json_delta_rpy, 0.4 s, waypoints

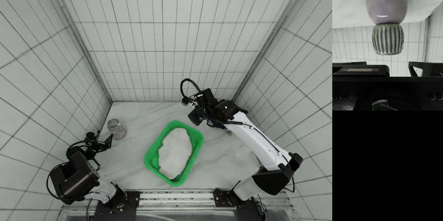R 358 -88 282, 56 24 -79, -67 69 -27, 34. L 319 441 145, 96 -27 -6, 27 96 3, 92. Camera -52 58 800, 65 0 -76, 0 -100 0

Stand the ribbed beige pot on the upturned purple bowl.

{"done": true}
